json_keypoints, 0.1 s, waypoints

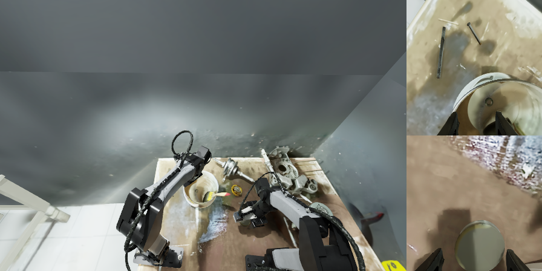R 169 -148 30, -15 32 -94, 94 35 -4, 64. L 299 155 133, 27 25 -93, 70 -72 1, 40. Camera -79 66 854, 68 4 -73, 9 -100 3
{"right": {"points": [187.1, -185.8, 142.4, 129.3, -162.4, 31.6, 207.8, -133.2, 28.5]}, "left": {"points": [266.8, 125.7, 244.9, 319.6, 133.7, 133.4, 278.0, 176.4, 132.7]}}

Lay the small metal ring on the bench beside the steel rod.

{"right": {"points": [186.3, -193.6, 173.4, 127.4, -171.4, 62.8, 206.2, -141.5, 59.1]}, "left": {"points": [263.1, 105.9, 246.8, 313.9, 120.9, 135.6, 272.7, 158.2, 135.6]}}
